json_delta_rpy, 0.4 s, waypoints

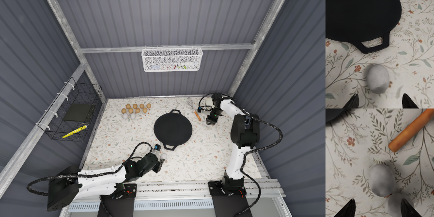R 423 -294 74, 14 10 -99, 89 -45 8, 56. L 157 70 78, 55 -52 -66, -59 -80 14, 54. Camera -132 45 890, 64 0 -77, -2 -100 -2

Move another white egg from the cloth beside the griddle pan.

{"right": {"position": {"x": 7.3, "y": -3.7, "z": 0.3}, "rotation": {"roll": 2.0, "pitch": -0.8, "yaw": 3.1}, "grip": 0.61}, "left": {"position": {"x": -6.8, "y": -1.6, "z": -1.5}, "rotation": {"roll": 0.5, "pitch": -0.5, "yaw": 0.6}, "grip": 0.59}}
